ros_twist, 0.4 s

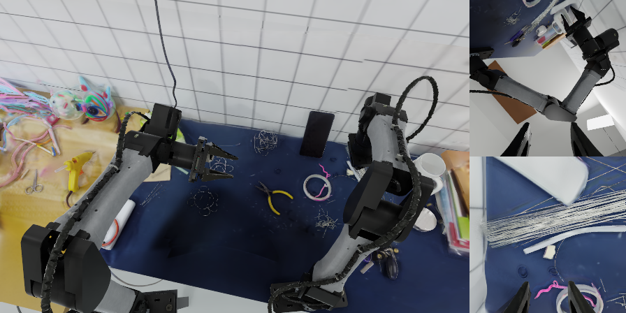R 352 -439 91, -1 -22 -97, -99 11 -2, 39. L 286 -44 256, -22 -95 -23, 75 -31 58, 42. Camera 24 -33 819, 46 -4 -89, -8 -100 0

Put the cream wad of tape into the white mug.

right_twist: {linear: {x: 0.002, y: 0.007, z: -0.033}, angular: {x: 0.01, y: 0.04, z: -0.05}}
right_gripper: {position: 0.040}
left_twist: {linear: {x: 0.000, y: 0.000, z: 0.000}, angular: {x: 0.00, y: 0.00, z: 0.00}}
left_gripper: {position: 0.042}
